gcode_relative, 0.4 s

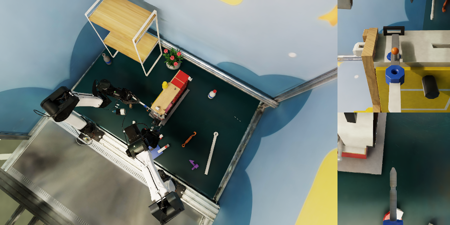R 208 -89 141, 55 -12 -83, 1 -99 15, 13. L 301 99 157, 21 -98 -1, 0 1 -100, 10. Camera 183 -180 1007, 18 11 -98, 53 -84 1

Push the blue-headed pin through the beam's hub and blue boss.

T1 G91 G1 X3.3 Y44.1 Z9.5 A-2.2 B-1.3 C-0.6 S0.0
T2 G91 G1 X0.0 Y0.0 Z0.0 A0.0 B0.0 C0.0 S0.0
